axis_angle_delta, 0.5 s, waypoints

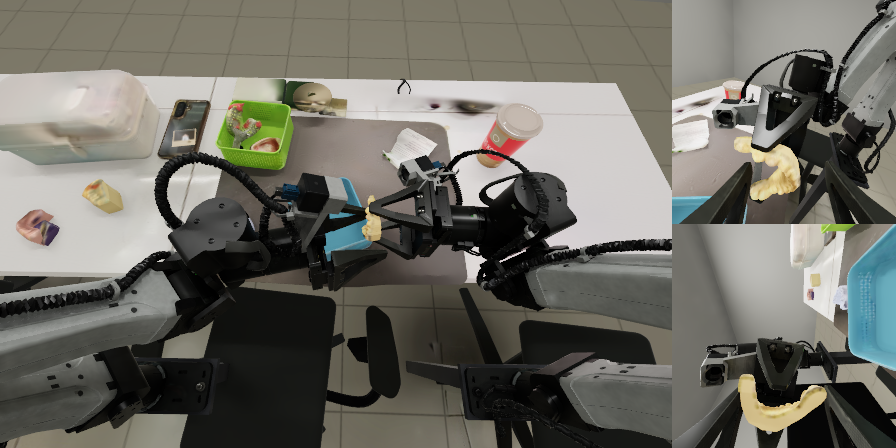R 226 -46 176, 4 100 0, -6 1 -100, 72. L 201 -36 189, 23 -97 -6, -94 -24 23, 65. Camera 59 8 546, 40 0 -92, 2 -100 1

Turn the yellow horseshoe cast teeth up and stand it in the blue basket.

right position: 0.0 0.0 0.0; rotation: -0.40 -0.51 -0.76 0.7; gripper: 6.7
left position: -0.1 0.1 0.0; rotation: 0.46 0.87 0.18 1.3; gripper: 4.4
